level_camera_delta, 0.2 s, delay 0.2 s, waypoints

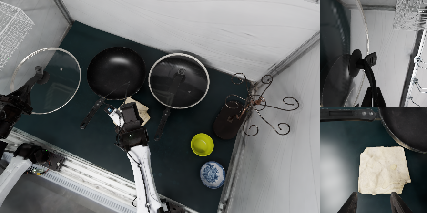R -149 770 176, -38 83 40, 64 -7 77, 47. L -511 645 277, 20 15 97, -2 -99 16, 5. Camera 939, 0 95 30, 100 0 0

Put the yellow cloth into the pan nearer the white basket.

R470554500494495496499 L499489501506499499495
